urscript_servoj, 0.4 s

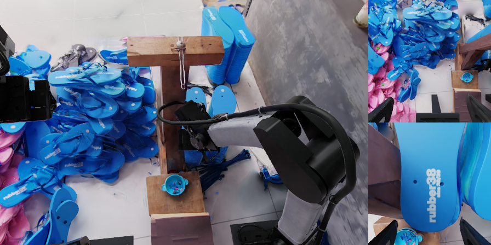R joints 33 112 53 -14 11 36, 322 -67 228, 33 -1 -94, -7 -100 -2, 79. L joints 13 77 98 -85 6 11, 271 285 579, 45 0 -89, 1 -100 1, 92. Camera 23 41 951, 46 -9 -88, -10 -99 5
servoj([0.5784, 1.9631, 0.9206, -0.2507, 0.1951, 0.6288]) # right
rq_move(35) # right
servoj([0.2284, 1.3494, 1.7099, -1.4846, 0.1085, 0.1910]) # left
rq_move(0) # left

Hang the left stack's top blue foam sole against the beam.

servoj([0.5389, 1.9861, 0.9095, -0.2038, 0.1730, 0.5824]) # right
rq_move(34) # right
